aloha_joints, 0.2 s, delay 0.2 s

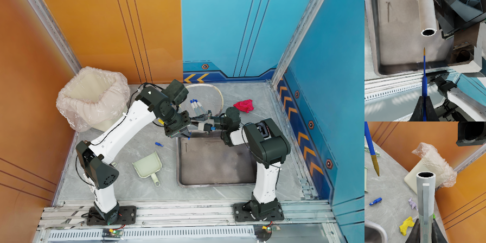R joints 16 115 48 71 -66 -43, 363 -38 177, 13 99 2, 68 -10 73, 14. L joints -44 108 116 -81 24 -60, 246 -23 258, -8 -48 -87, 24 -86 45, 5. Camera -120 -8 912, 55 1 -84, -2 -100 -2
[-0.760, 1.884, 2.026, -1.410, 0.423, -1.041, 0.06, 0.275, 2.001, 0.835, 1.244, -1.160, -0.746, 0.15]

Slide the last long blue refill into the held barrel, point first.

[-0.736, 1.807, 1.985, -1.432, 0.445, -1.150, 0.00, 0.322, 2.036, 0.799, 1.227, -1.156, -0.777, 0.00]
